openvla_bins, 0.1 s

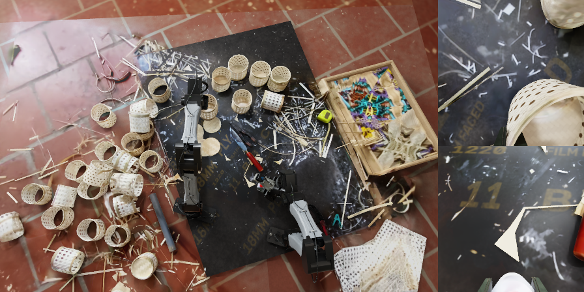R 195 186 1361, -60 -8 80, 49 -83 27, 32. L -99 -213 1415, 2 -14 99, 100 8 -1, 7. Camera 1423, 0 -26 -96

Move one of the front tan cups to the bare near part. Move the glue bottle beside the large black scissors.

141 125 129 127 130 137 60 129 140 126 127 128 129 0
